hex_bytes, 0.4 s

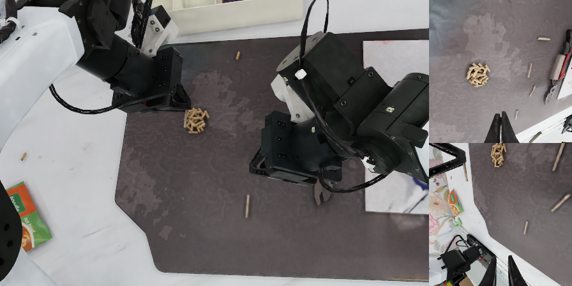R -49 595 227, -67 74 6, 74 67 -1, 15. L -163 620 342, 41 91 1, 91 -41 -9, 3. Camera 719, -17 90 40, 98 18 0

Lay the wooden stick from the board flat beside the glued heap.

77C7B08BD5FC80081AC81862610975B467FF7FBFFF
